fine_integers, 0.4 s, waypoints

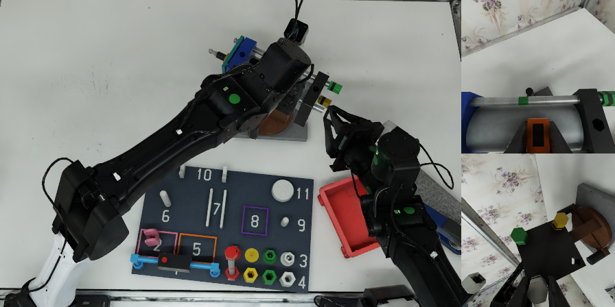R 345 -212 187, 86 38 -33, -43 22 -88, 18. L 419 -125 205, 65 -36 -68, -48 -88 1, 19. Camera -23 -23 990, 34 0 -94, 1 -100 1
34498,-21195,18729,-13941,13454,-5182,1837,41914,-12463,20496,26198,-6606,11499,1931

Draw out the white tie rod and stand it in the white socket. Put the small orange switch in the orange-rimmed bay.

34075,-21896,18607,-13832,13299,-5274,52,41914,-12464,20496,26201,-6593,11522,0
